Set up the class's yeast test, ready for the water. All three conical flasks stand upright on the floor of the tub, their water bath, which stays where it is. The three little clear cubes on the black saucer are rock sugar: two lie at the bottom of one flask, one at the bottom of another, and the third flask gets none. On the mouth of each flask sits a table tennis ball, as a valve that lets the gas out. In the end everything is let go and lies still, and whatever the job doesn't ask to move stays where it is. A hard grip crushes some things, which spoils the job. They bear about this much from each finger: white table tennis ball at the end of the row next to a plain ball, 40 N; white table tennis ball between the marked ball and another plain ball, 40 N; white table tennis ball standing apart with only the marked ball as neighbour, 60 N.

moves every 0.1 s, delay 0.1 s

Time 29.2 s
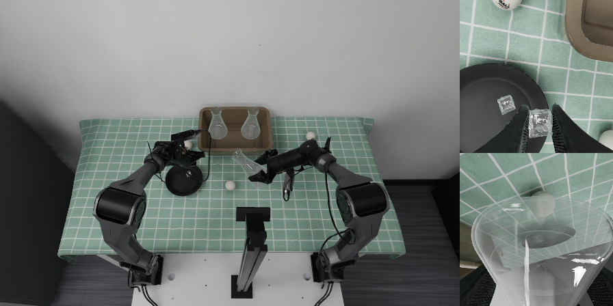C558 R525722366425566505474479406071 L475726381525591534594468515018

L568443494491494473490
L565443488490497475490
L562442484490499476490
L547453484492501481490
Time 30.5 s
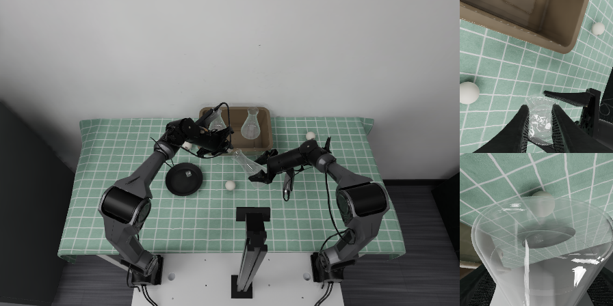C558 R525722366425566505474479406071 L505702378558578523573438528018

L500494499
L500496499
hold
hold
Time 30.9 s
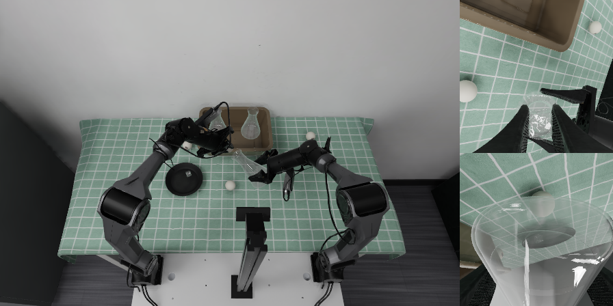C558 R525722366425566505474479406071 L505700377558578523573437527018

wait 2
L507507500499501500490
L514513499498501499490
L517516498
L515518500
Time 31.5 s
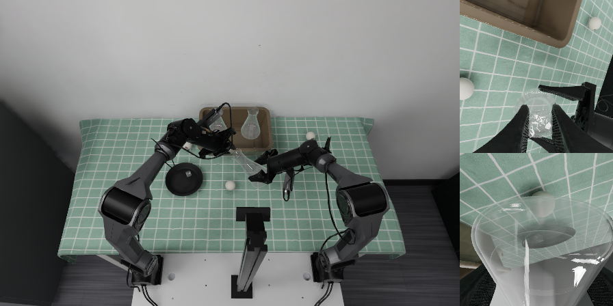C558 R525722366425566505474479406071 L509701376560577521573437526018

L510518500
L507517500
L503514501
L501511501
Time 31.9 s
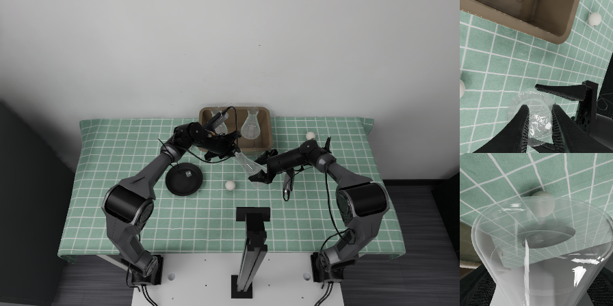C558 R525722366425566505474479406071 L512704375560577522572436526018

L499509502499499500514
L499508502499499500508
L498508502499499501505
L499505503
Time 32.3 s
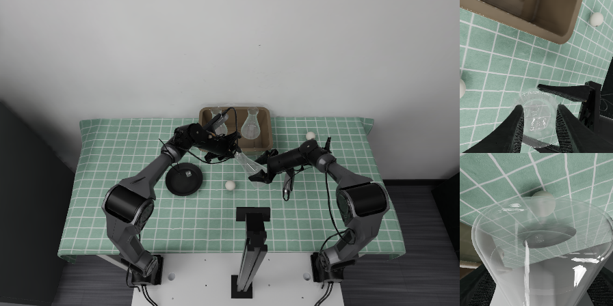C558 R525722366425566506474479406071 L511705375560577521572436527026

L496502504
L493498505
L483497509503503503500
L475497512506507505500
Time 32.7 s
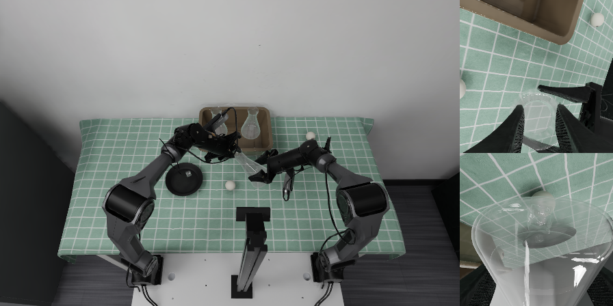C558 R525722366425566506474479406071 L510705376560577521572437527026

L465509514512515511504
L459522514517522515500
L455532512519528519500
L452540509519531522500
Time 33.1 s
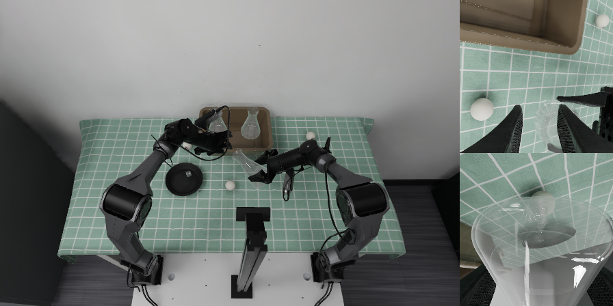C558 R525722366425566506474479406071 L499708381555580523582443502029

L451542505518533522500
L451541503517534522500
L451540501517535521505
L452538500516535520505
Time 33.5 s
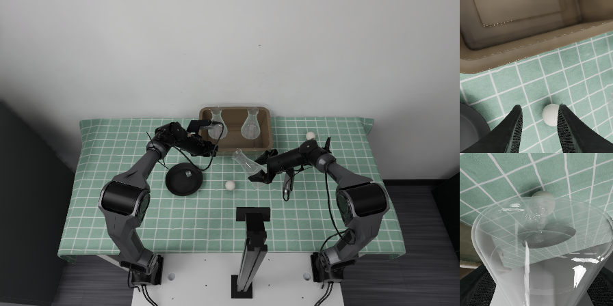C558 R525722366425566506474479406071 L483722382544587520584467457032

L452537496514536519505
L453536494513537518500
L455534490511537517500
L457533488510537516500
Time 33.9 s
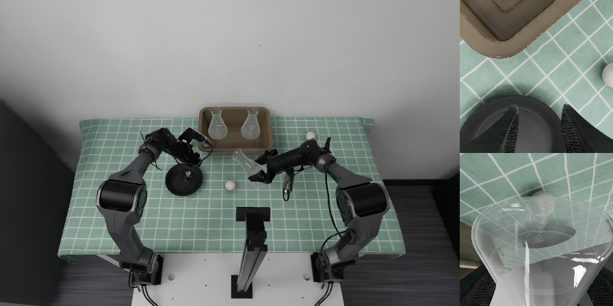C558 R525722366425566506474479406071 L471731380538591518567487427035

L466526489506529513500
L474519491504522509500
L484512494502512506500
L490508496500506503500
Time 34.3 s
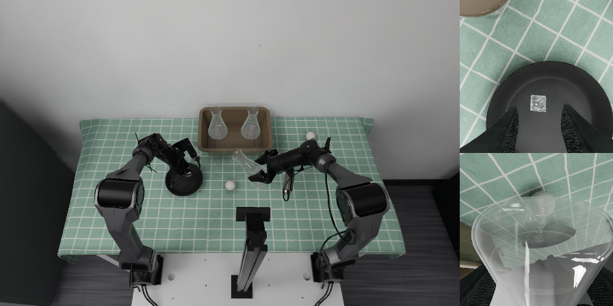C558 R525722366425566506474479406071 L463736378533593515545499411035

L494506497499503502500
L494505497
L495504497
L495504497
L496504497
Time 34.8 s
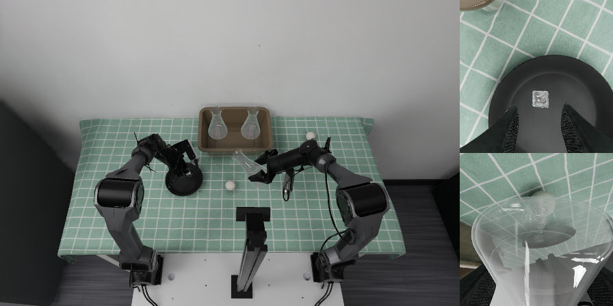C558 R525722366425566506474479406071 L462737378532593515544499410035

L497503498
L498502498
hold
hold
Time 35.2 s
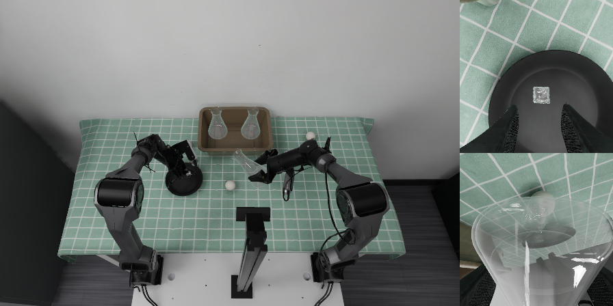C558 R525722366425566506474479406071 L461738378532594514543499410035

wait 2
L502504501500499500500
L504508502500498500500
L508518504500496500500
L512526506500495500500
L513527506500496499500
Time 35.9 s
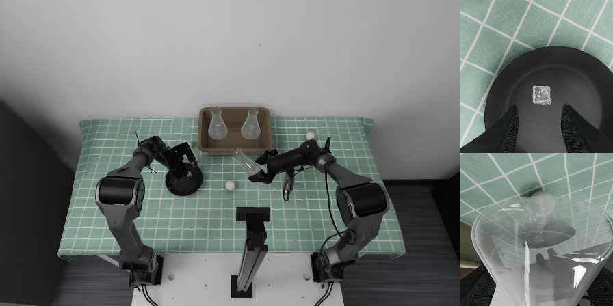C558 R525722366425566506474479406071 L462743378530594514545499411035

L511525505500496499500
L508517504501497499500
L506512503
L505505503
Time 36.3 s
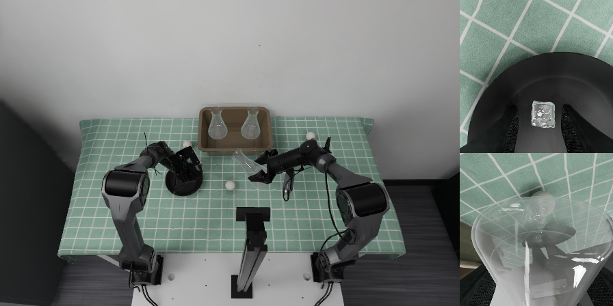C558 R525722366425566506474479406071 L463750379529594514548498412035

L505502502
L505500501501500498464
L505500501500500498464
L504500501500499499479
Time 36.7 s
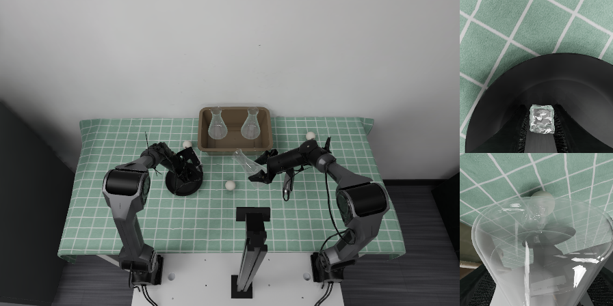C558 R525722366425566506474479406071 L463751379530594515547499412018

L504499501500499499483
L503499501500499499483
L503499501500499499483
L503490501
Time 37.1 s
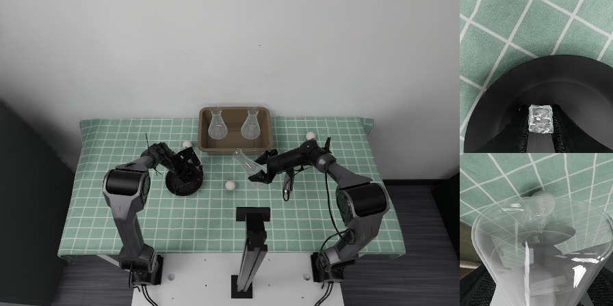C558 R525722366425566506474479406071 L464751379531594515548498412018

L502481501
L509465505499491497490
L516453507497484494490
L527450508494473489490
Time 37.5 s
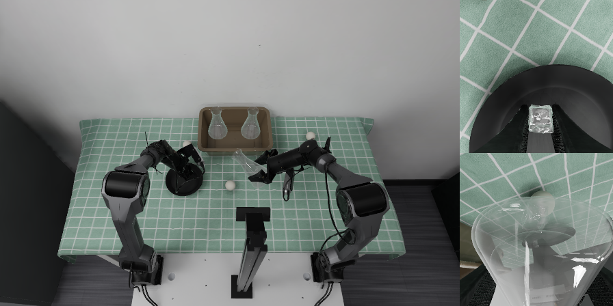C558 R525722366425566506474479406071 L467744381532593516555495417018

L534452508491467486490
L538454506488463484490
L540453505487462482490
L541451501485462481490
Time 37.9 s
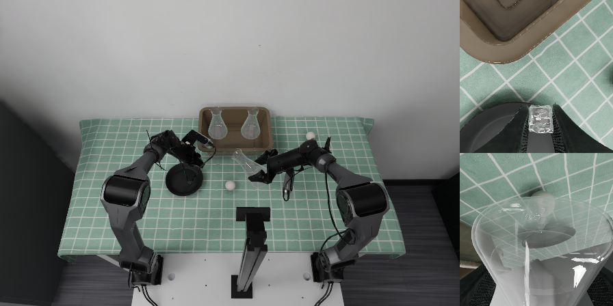C558 R525722366425566506474479406071 L480729383541589520583474450018

L542449498484463480490
L542448494483465479490
L542447492482466479490
L540447489480468479490
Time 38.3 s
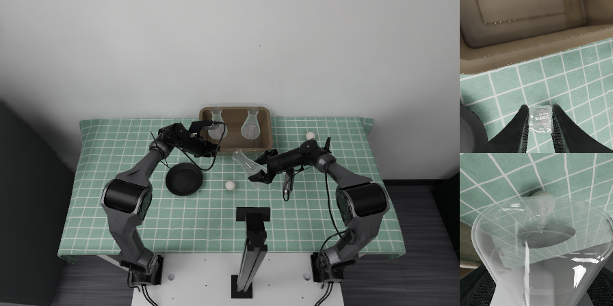C558 R525722366425566506474479406071 L493716382550584521587452487018

L538447486479469480490
L529457487483476484490
L521466489487483488490
L510479494494491493490
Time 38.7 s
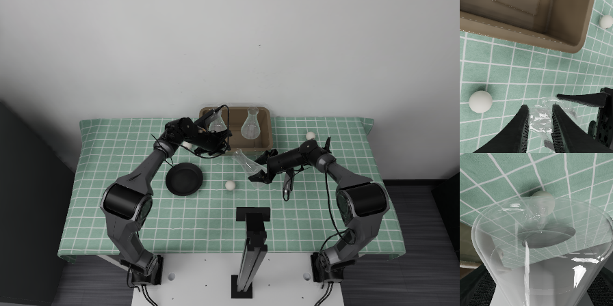C558 R525722366425566506474479406071 L504704378558579520575439524018

L504486497498496497490
L501490498
L500490499
L500491499
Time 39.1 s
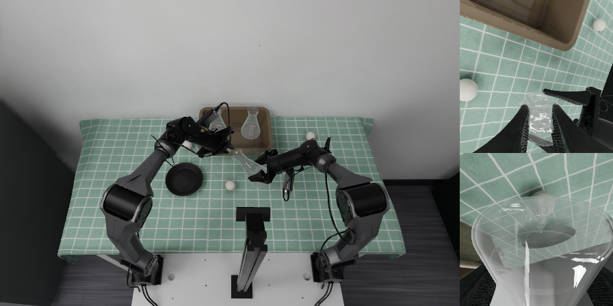C558 R525722366425566506474479406071 L505702378559578520573438529018

L499491500
L499492500
L499495500
L499498500
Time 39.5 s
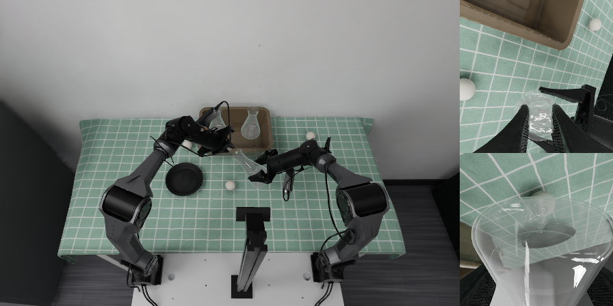C558 R525722366425566506474479406071 L506700378560577521572437527018

hold
hold
hold
hold
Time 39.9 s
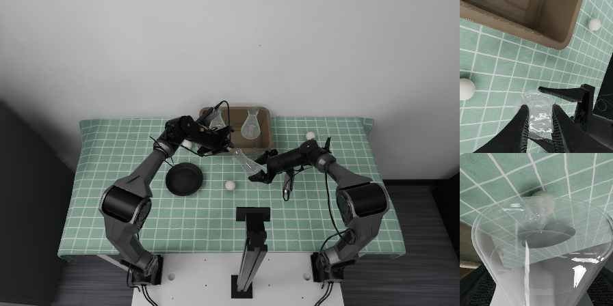C558 R525722366425566506474479406071 L505700378559578521573437527018

hold
L507507499
L513513498
L516516497
L515520497
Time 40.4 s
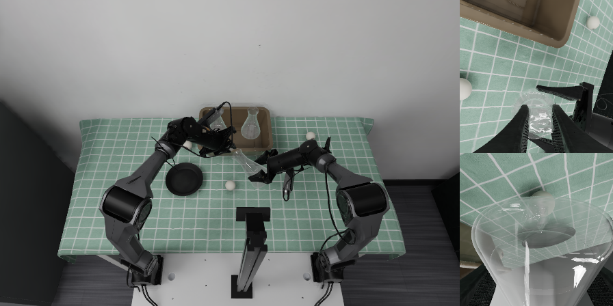C558 R525722366425566506474479406071 L509701376560577521573436526018

L511519498
L507517499
L504513500
L502511501
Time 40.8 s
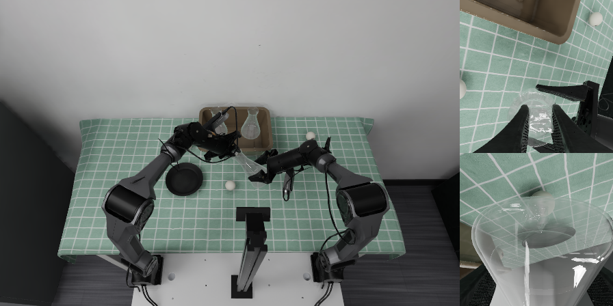C558 R525722366425566506474479406071 L511704375560577522573437526018

L501508501499499500514
L500507501499499500508
L500507501498499500505
L500507501
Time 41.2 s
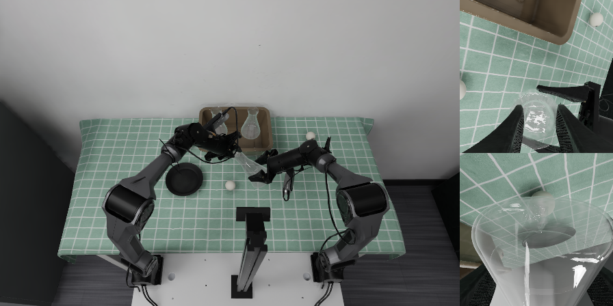C558 R525722366425566506474479406071 L511704376559577522573437526026

L495501503
L490496506
L487492507
L485490509
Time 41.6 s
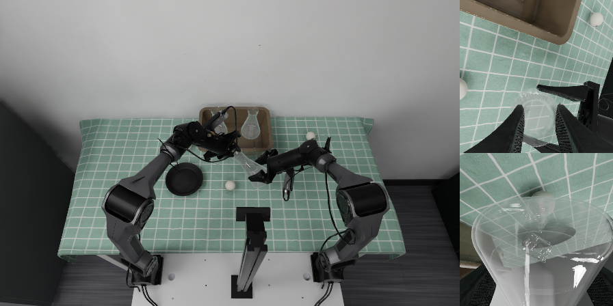C558 R525722366425566506474479406071 L509702377560577521573437527025

L489494506
L494499503
L498502502
L499502502
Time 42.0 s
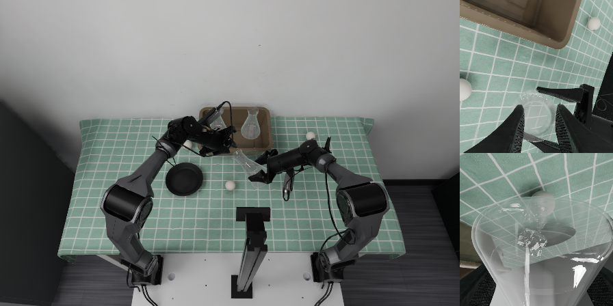C558 R525722366425566506474479406071 L507701378560578521573437527025

L499502502
L498503502
L498503501
L499503501
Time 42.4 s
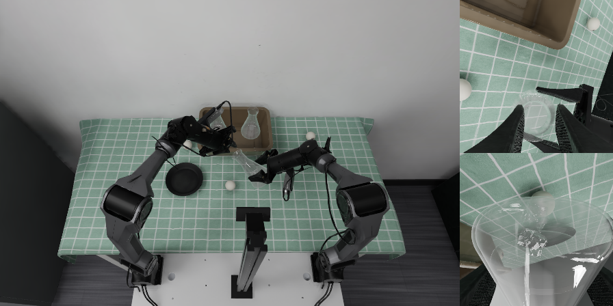C558 R525722366425566506474479406071 L507700378560577521572437527025

L500503500
L500502500
hold
hold
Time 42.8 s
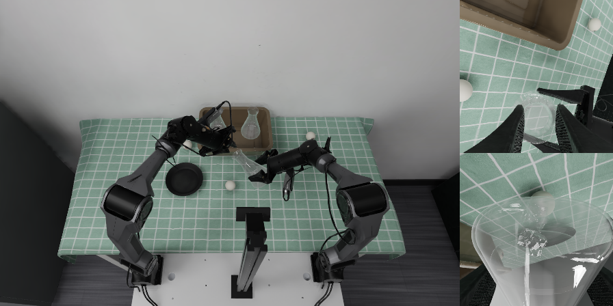C558 R525722366425566506474479406071 L507701378559578521573437527025

hold
L501502499502498501538
L502503499504497501538
L504505499510492503524
L507504498515488504506
